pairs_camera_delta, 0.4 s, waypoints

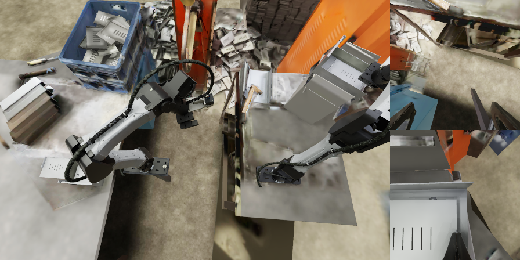R 683 -191 708, 31 -2 95, 74 64 -23, 2. L -5 -68 704, 44 12 89, 20 95 -22, 93. Camera 854, 0 -35 -94

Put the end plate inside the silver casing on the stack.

R: position x=-4 y=+5 z=-6 rotation rx=-0.5 ry=+0.0 rz=+0.0 grip=+20 | L: position x=+0 y=+0 z=+0 rotation rx=+0.0 ry=+0.0 rz=+0.1 grip=+1
